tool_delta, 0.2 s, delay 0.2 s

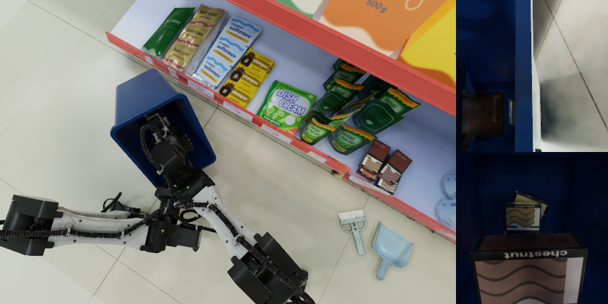R -183 707 227, -41 47 78, 87 -5 49, 45. L -145 746 109, 14 28 95, 16 94 -30, 7. Camera 861, 0 97 23, 100 0 0

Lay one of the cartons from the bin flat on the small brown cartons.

R516504378502500504455 L500500500500500500493
